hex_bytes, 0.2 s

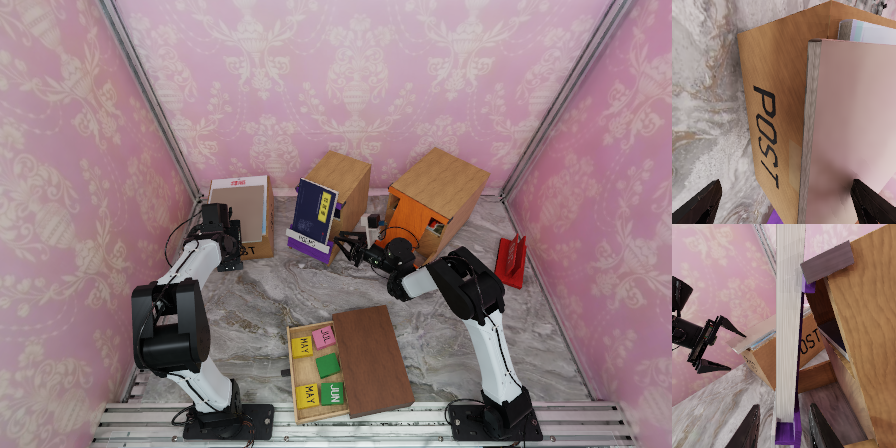R 13 754 568, -86 -8 50, 43 40 81, 32. L -297 775 554, -7 81 58, -9 -58 81, 91. Camera 885, 0 77 63, 100 0 0

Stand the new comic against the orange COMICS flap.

800800800800800800A338007757DE8317FF80100A
